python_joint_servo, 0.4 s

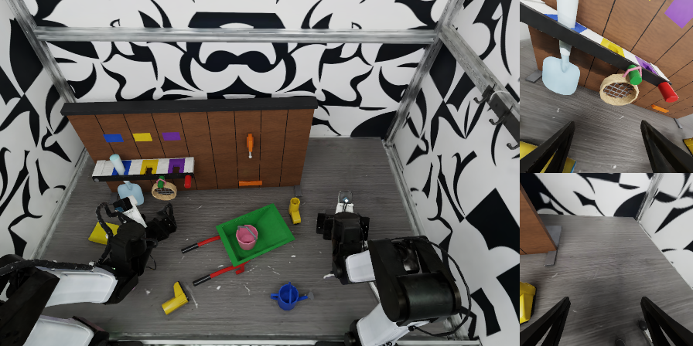R joints 6 91 18 44 17 1, 365 -317 66, 87 -21 -46, -17 -98 12, 95. L joints -25 80 14 49 -22 -34, 341 219 110, 95 -2 -30, 12 -89 44, 92. Camera -127 -58 870, 63 -2 -78, 0 -100 2
right.servo_j([0.110, 1.582, 0.321, 0.769, 0.302, 0.023])
right.gripper.move(0.095)
left.servo_j([-0.435, 1.399, 0.238, 0.857, -0.387, -0.601])
left.gripper.move(0.092)

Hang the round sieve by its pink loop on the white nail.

left.servo_j([-0.407, 1.493, 0.286, 0.979, -0.310, -0.590])
